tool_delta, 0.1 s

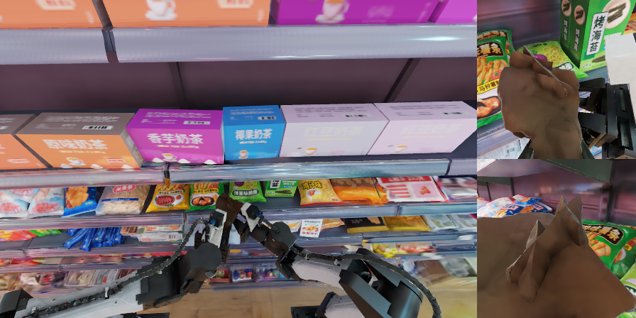R -19 620 332, -79 -4 61, 61 0 79, 34. L -45 577 262, 36 35 86, 92 2 -39, 32. Camera 731, 0 73 69, 100 0 0

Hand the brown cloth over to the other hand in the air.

R501501506500500500501 L500500500500500500495
